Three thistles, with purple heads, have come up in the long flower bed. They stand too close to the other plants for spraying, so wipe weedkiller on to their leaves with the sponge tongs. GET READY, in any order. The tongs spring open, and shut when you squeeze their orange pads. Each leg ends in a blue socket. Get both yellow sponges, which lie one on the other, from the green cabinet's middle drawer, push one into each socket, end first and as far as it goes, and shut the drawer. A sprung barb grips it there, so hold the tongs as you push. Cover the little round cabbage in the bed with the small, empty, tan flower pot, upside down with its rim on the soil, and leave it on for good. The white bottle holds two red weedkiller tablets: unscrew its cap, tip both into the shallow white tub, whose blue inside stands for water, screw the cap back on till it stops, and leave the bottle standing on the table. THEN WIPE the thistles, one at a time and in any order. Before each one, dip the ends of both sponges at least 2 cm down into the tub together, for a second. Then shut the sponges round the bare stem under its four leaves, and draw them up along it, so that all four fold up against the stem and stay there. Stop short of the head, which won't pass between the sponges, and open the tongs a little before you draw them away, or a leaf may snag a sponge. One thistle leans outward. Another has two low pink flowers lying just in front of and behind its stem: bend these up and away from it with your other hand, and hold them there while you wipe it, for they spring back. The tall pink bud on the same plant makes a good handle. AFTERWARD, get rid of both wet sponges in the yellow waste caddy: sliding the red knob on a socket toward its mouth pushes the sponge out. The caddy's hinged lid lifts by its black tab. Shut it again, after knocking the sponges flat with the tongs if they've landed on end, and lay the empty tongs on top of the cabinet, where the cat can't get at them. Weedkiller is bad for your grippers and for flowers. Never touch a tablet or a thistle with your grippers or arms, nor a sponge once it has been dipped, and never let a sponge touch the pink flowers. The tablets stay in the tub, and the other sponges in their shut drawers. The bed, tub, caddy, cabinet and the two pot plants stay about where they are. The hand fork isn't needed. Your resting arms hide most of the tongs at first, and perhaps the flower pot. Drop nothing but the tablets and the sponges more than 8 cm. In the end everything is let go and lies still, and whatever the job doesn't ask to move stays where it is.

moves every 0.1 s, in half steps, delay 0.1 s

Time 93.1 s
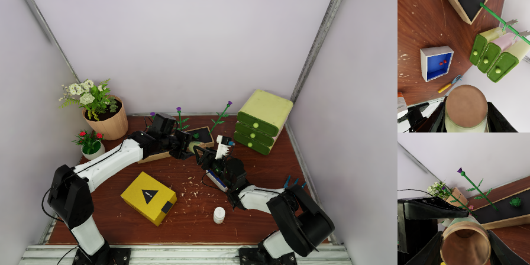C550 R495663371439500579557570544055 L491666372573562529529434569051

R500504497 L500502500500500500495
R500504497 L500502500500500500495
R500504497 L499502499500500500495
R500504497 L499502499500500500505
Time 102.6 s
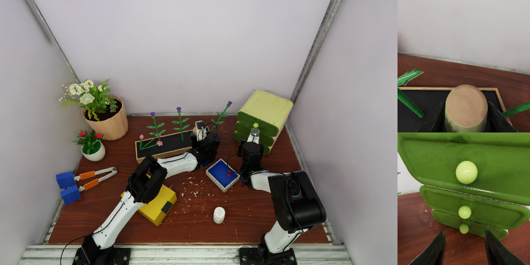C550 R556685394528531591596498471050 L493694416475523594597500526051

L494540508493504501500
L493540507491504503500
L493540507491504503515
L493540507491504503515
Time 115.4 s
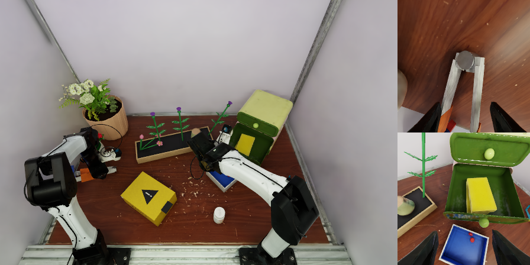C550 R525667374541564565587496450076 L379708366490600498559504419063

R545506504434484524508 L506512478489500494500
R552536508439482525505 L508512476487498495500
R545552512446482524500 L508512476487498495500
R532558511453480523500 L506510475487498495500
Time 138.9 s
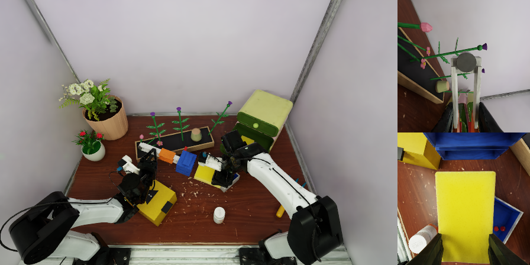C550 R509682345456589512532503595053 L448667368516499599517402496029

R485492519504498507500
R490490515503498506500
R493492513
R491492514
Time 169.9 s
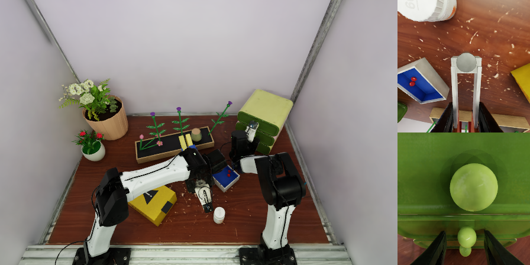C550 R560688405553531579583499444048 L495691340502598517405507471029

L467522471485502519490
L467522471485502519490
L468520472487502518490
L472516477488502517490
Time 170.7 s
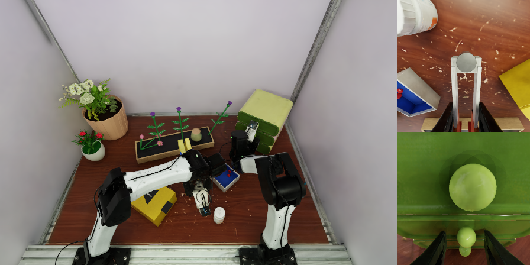C550 R560688405554531579583499444048 L491694336494599511404497472029

hold
L501496501
L501494501
L501494501
L501496501
L501496501
L501496501
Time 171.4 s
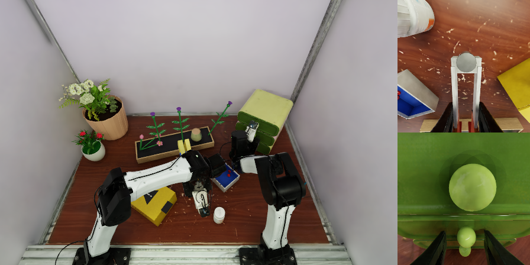C550 R560688405554531579583499444048 L491694336493599510404496472029

L503494503
L503494503
L503494503
R484490477 L503520503
R469480453 L501546501
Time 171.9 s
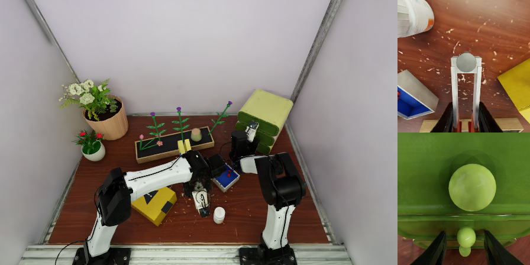C550 R560688405554530578582499443048 L491695336494599511404497472029

R473482454 L501540501
R473482451496486501500 L507544504
R484492457493478501500 L514544509503498494490
R488506462492478500500 L510542507
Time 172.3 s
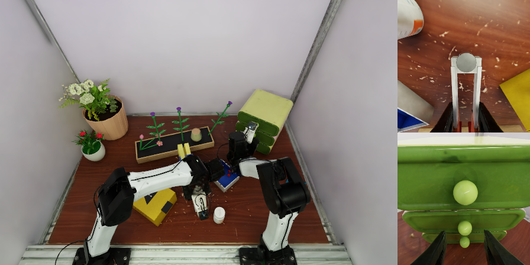C550 R558682398554528580583500444048 L490703335494599510404497472029

R488502470492464500500 L507534504
R489502474492450500500 L508528506
R495498472493444498500 L504528504
R488488478497444500500 L503528503
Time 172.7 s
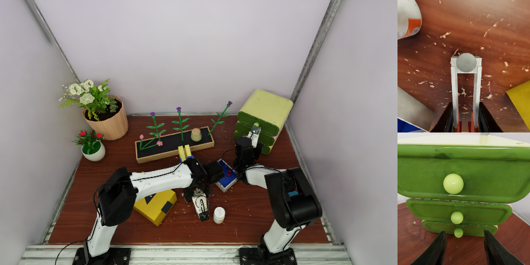C550 R559681393545530584589499454048 L491705335495599511404499472029

R473488487499444501500 L500526503
R465500492496454501500 L499524501
R466506491496458501500 L497524500
R469508488494460500500 L497522500
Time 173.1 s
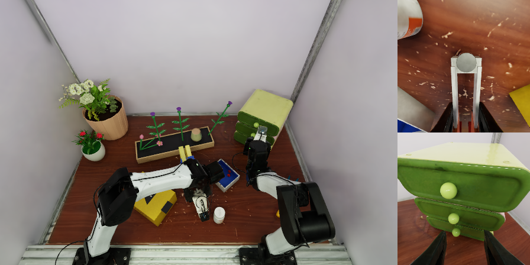C550 R561677391529529591595500469048 L491706336496599512404500472029

R476508481494460500500 L497520500
R479504478494462500500 L497520500
R474508481494464500500 L497520500
R471518484492470500500 L497516500
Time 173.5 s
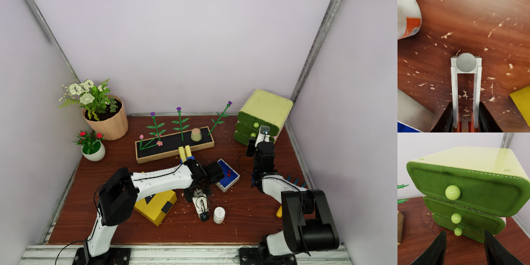C550 R562675390517528595598500482048 L491707336495599512404499472029

R471524487490476501500 L497510500
R472528488490482501500
R478524488492484500500
R480522488493486501500
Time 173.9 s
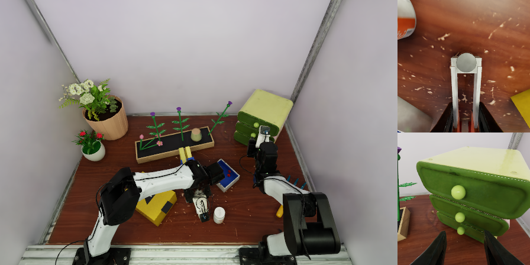C550 R560675389513528595599500487048 L491708336495599511404498472029

R480522488493488501500
R485518490493490501500
R489510494496494501500 L500502500500500500515
R494502497 L500502500500500500515
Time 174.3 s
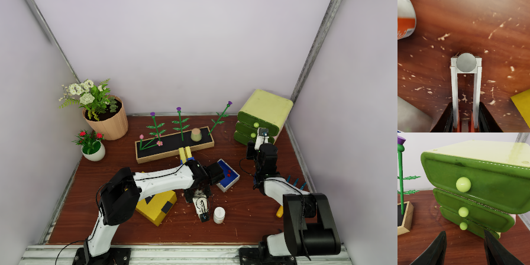C550 R558678388508531595600500491048 L491708336495599511404498472030

R497502500 L500502500500500500513
hold
hold
hold
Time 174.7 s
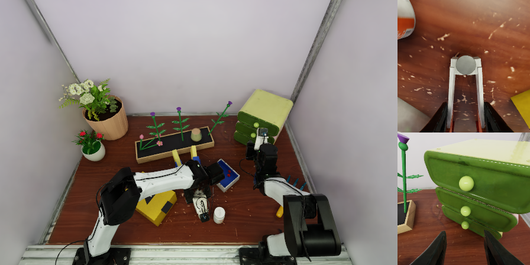C550 R558678388507532595600500492048 L491708336495599511404498472045

L500500500500500500521
L500500500500500500521
L500500500500502500511
hold
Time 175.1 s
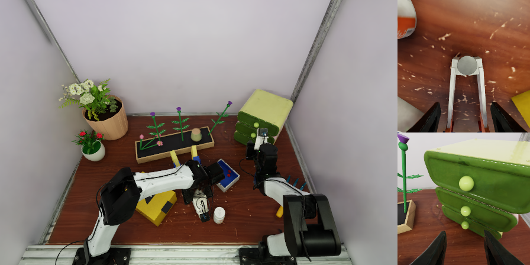C550 R558678388507532595600500492048 L491708336495599511404498472065

hold
hold
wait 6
L499470499
L499440499
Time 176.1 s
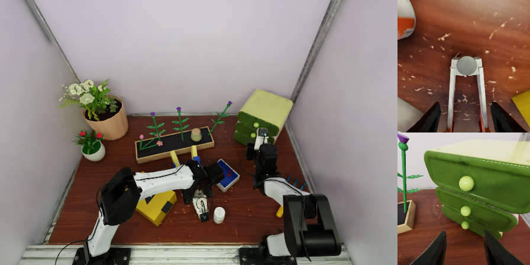C550 R558678388507532595600500492048 L491709335494599511404498473065

L500420500
L504400504502498496500
L496392504502496496500
L493408501502496496500
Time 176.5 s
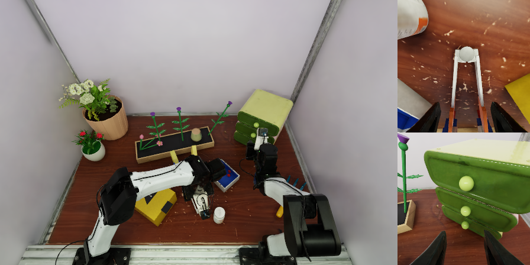C550 R558678388507532595600500492048 L492701336494599511404497473065

L483418505507484487500
L476428512513474476500
L470430523519464468500
L472432535524456461500
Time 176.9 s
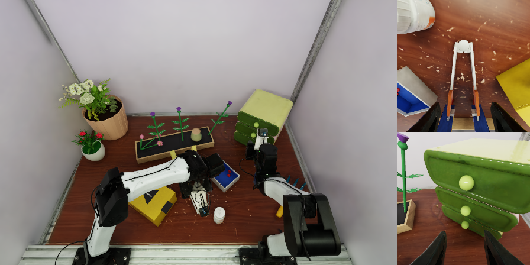C550 R558678388507532594600500492048 L488692336497599512406501466065

L481438543525454457500
L485446545524454455500
L489450546524454452500
L489450546524452452500
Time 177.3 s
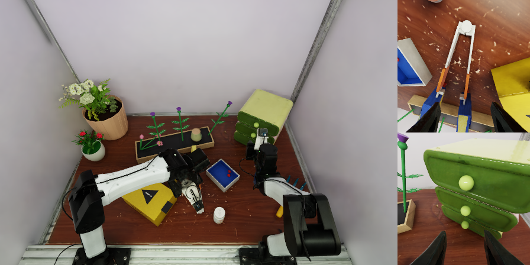C550 R558678388507532594600500492048 L481688340507598521416517448065

L490448548525452451500
L492446549525452451500
R475490485499496501500 L493448548522456454500
R448482472496492501500 L496452545519462457500
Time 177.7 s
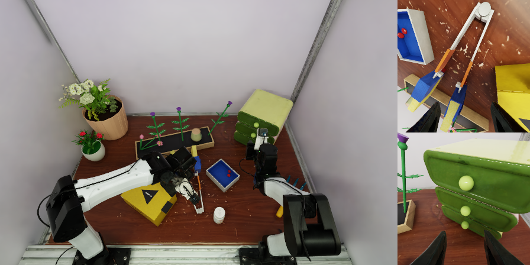C550 R558678388508532594600500492048 L476686343517594531433534434065

R427474459493488504500 L499454542519464459500
R440476463493490504500 L503456535518472466500
R446488461490494504500 L502456534518474466500
R443502458487494504500 L499454537516472465500
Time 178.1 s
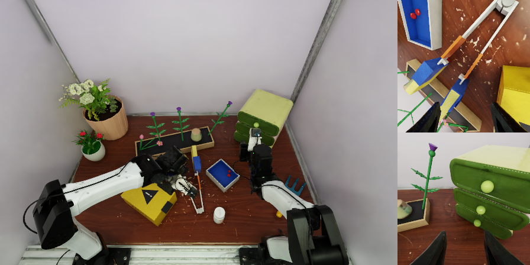C550 R548673383501532595600501499048 L474685346522590537446543428065

R426500452487492504500 L492454538518470464500
R447496459490494504500 L499452534516474468500
R451502458489496503514 L499452534518474466500
R447510456487496501514 L498454535516474465500
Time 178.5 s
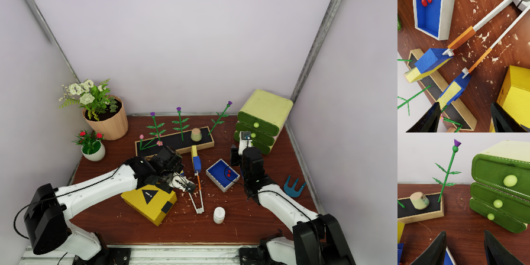C550 R537673378495536593600502505050 L471684349525587541457549424065

R429510449487492501508 L491456537516470462500
R447504459491496503500 L496454534516474468500
R454506461493498501516 L499450537518474466493
R451510461494498500516 L498450538518474464493
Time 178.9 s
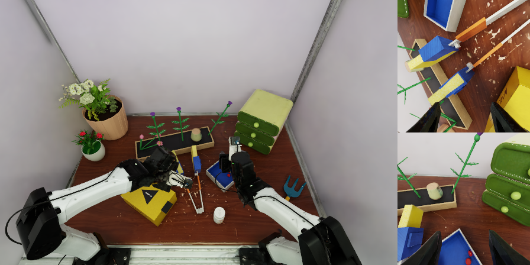C550 R526675371489540591599502511068 L469684351528584547471554421063

R436512453494494500508 L489452541518470461500
R454510464494496500500 L495452535518474466500
R458520465494498500513 L498448535519476465500
R454528464493498498513 L498448538518474464500
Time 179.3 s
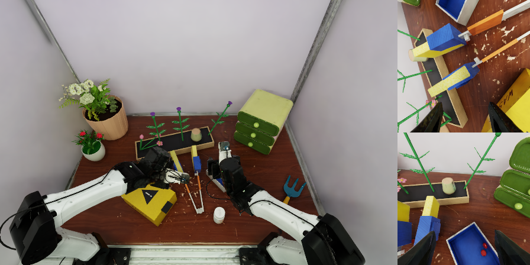C550 R515675366484541590599502516082 L466684354530580552485558420059

R436536456494494497507 L489450541518470461500
R454530466494496497500 L493448537518476466500
R458528471499498499500 L495448535519476465492
R454526472500500500500 L493446537518474464492
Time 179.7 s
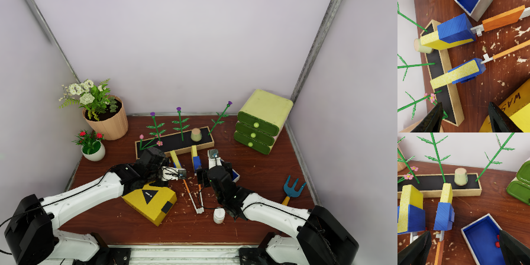C550 R506681360480544587598500522088 L463684356531576557498560420055

R437534463500496500500 L486448541518470461500
R454526472 L492448538518476466500
R458526476501498501500 L489446541519472462500
R457528475503498503500 L486446544521468458500
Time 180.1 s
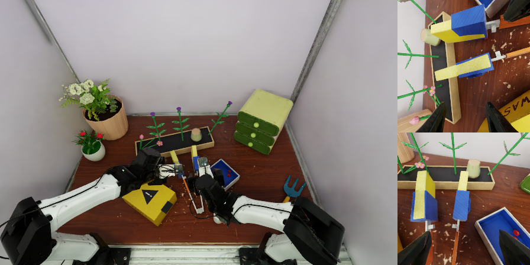C550 R496687354477546586596499526088 L460684359531573561513561422051

R457528475 L485446542519470459500
R458532474501496501500 L481444546521466455492
R462526478 L476440550522462451492
R473516484 L468442556522458448491
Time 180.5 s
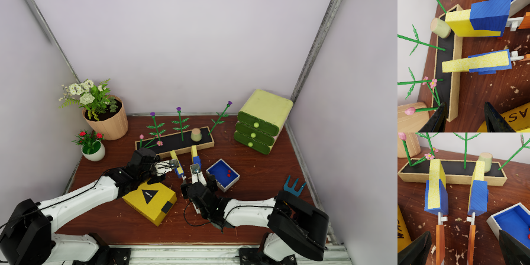C550 R489692350474546585595497530088 L456684362530569566530559425046

R486508491 L465440559522456445495
R500494500503504506500 L466438560524456444494
R501492501 L465438559524456444500
R503496500 L465442559524456444500
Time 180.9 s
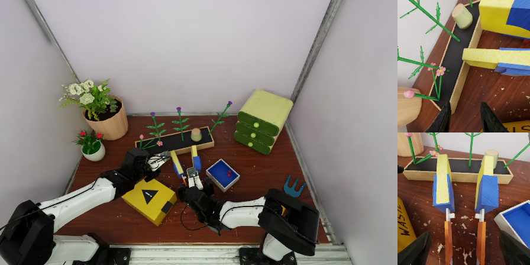C550 R486694349473545585595498531088 L448684369526561575557552437036

L462444561524456444500
L459452561522456445500
L456460561520456445500
L455466560518456447500
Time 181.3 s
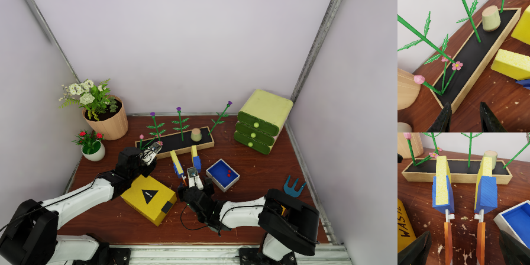C550 R487694349474545586595499530088 L442684374522555581576542451036

L455466560518454447500
L455470560520456448500
L456472556518458452500
L465468547518466461500
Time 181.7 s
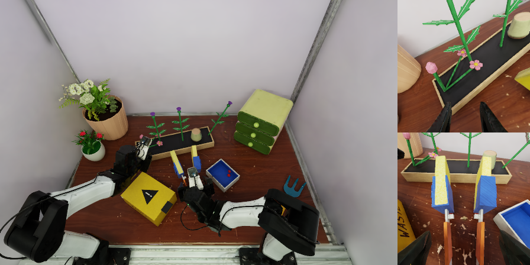C550 R487694349474545586596499529088 L434687381514551585593523471036

L471466542519470465500
L476464539519474468500
L476466539519476471500
L481464532517480478500
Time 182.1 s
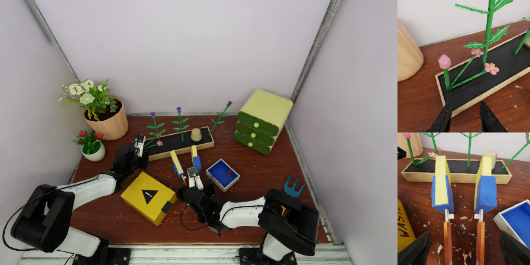C550 R487694349474545586596499529088 L430689384510550586597513481036

L484462532519484479500
L484460532519484482500
L482462534519484482500
L484462532519484482500
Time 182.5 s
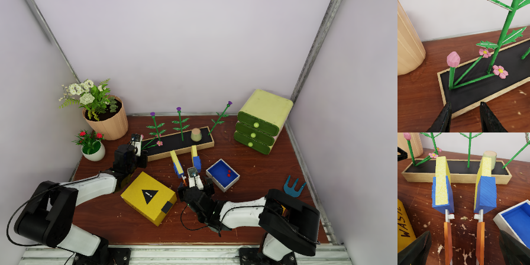C550 R487694349474545586596499529088 L428691386507551586599507488036

L484460532519484482500
L488456531520486486500
L491454528520490489500
L495452527520492492500
